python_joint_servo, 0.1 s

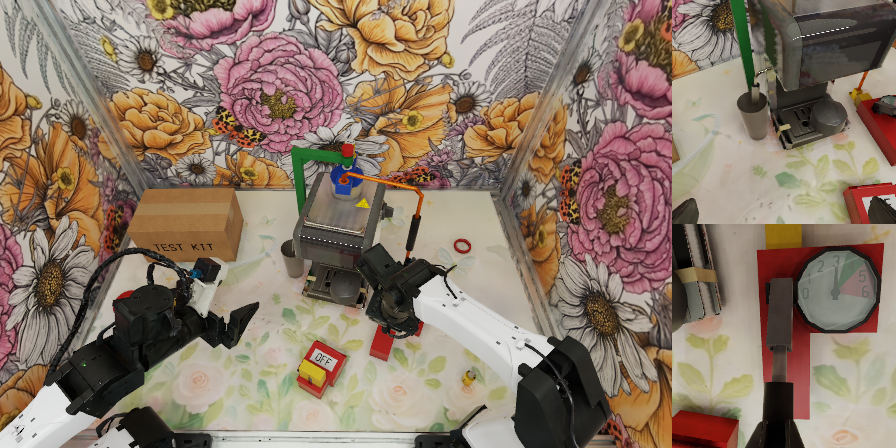R joints 37 82 61 -59 9 59, 238 -160 127, 25 -1 -97, -40 -91 -9, 12. L joints -37 38 40 -28 -2 -1, 218 146 259, 74 -52 -42, -57 -82 0, 95. Camera -124 -52 883, 64 1 -77, 1 -100 -1
right.servo_j([0.641, 1.424, 1.067, -1.025, 0.149, 1.034])
right.gripper.move(0.012)
left.servo_j([-0.638, 0.667, 0.703, -0.487, -0.038, -0.024])
left.gripper.move(0.095)

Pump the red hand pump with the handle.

right.servo_j([0.630, 1.404, 1.088, -1.038, 0.144, 1.033])
right.gripper.move(0.011)
left.servo_j([-0.639, 0.676, 0.703, -0.487, -0.037, -0.025])
left.gripper.move(0.096)
